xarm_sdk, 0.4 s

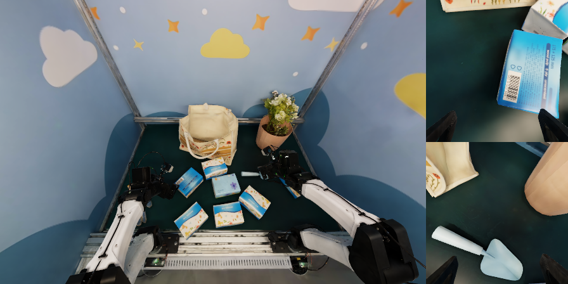R 339 -236 129, 69 16 -70, 42 -88 21, 94. L 245 273 103, 56 -33 -76, -46 -89 4, 94. Camera -53 64 798, 63 -1 -77, 0 -100 1
right.set_servo_cartesian([338.7, -236.0, 129.5, 163.6, -42.9, 36.6])
right.set_gripper_position(850)
left.set_servo_cartesian([245.4, 273.2, 102.8, 176.6, -40.6, -25.3])
left.set_gripper_position(850)

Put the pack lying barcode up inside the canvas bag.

right.set_servo_cartesian([321.4, -187.1, 136.2, 162.7, -31.4, 51.9])
left.set_servo_cartesian([205.3, 251.2, 112.7, 179.3, -39.3, -39.1])
